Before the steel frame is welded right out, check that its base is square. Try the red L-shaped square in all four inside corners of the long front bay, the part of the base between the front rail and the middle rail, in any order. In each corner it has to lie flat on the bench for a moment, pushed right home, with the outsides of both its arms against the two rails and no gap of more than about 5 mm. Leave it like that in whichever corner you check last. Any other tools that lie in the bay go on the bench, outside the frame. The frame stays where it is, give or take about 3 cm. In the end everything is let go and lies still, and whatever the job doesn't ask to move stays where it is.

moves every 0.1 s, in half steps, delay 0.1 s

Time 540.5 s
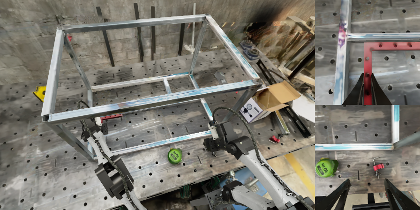C557 R578706325491591540598500522073 L422724353488583554597500522016

L485578509495498497490
L488572505495498497490
L490562506
L490554508
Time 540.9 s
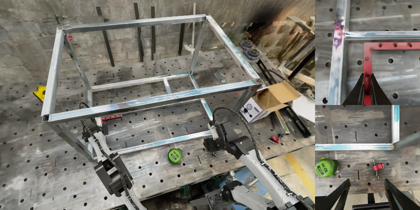C557 R578706325491591540598500522073 L421730354488583554597500522016

L490556506
L493560504
L495560505495498497490
L495554505
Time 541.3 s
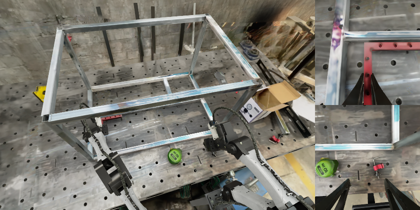C557 R578706325491591540598500522073 L421732355488583554597500522016

L495546503
L495542503
L496538501
L496538501
